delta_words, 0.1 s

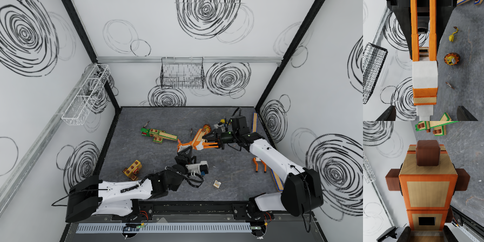R 129 659 419, -91 40 15, 35 89 -28, 31. L 57 662 342, 50 14 86, 31 89 -33, 62. Camera 886, 0 77 64, 100 -1 0

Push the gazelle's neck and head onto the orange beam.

R right 1 up 1 away 5 tipnear 2 close 12 L left 3 away 6 ccw 2 tipright 1 open 1
